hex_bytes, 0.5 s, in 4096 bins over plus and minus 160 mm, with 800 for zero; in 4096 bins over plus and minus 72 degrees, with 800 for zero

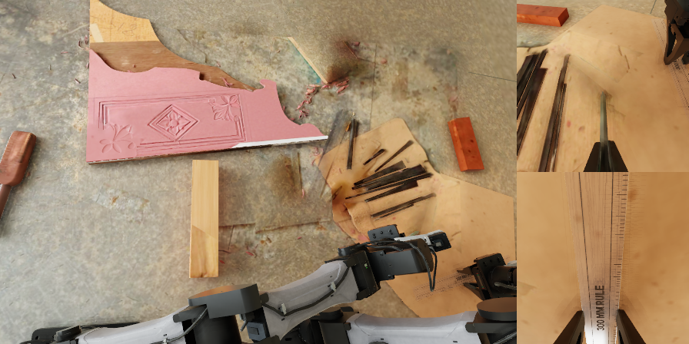R 619 693 -45, -1 100 0, 25 0 -97, 31. L 433 651 39, 78 56 27, 31 3 -95, 7. Camera 712, 13 95 29, 99 -14 0

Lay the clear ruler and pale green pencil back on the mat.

7E6804865800800800B536DF7FD8548057FE808F59
